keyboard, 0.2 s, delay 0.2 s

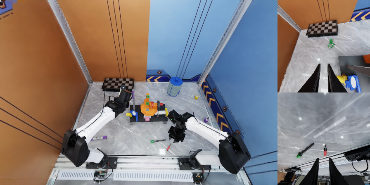R 228 831 260, -16 97 -20, 81 2 -58, 24. L -132 681 499, -15 64 75, 98 21 2, 18. Camera 897, -1 77 64, 100 1 0

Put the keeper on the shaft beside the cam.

R> a4 f8 w2 i1 z8 L> x1
